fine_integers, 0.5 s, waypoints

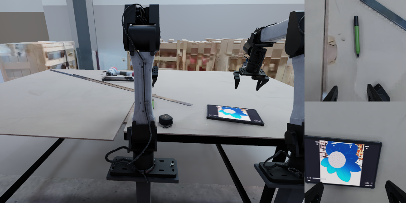R 425 -241 149, 26 -2 -97, -15 -99 -2, 95. L 409 246 158, 43 -1 -90, 0 -100 1, 45. Camera -426 180 391, 93 5 -36, 6 -100 0
42543,-24136,14919,-31047,2337,-4067,9460,40857,24634,15799,30568,31,6866,4518

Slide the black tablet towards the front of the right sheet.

51730,-22112,6495,-31218,3901,-2488,9460,48614,22899,7806,30747,259,6642,4498
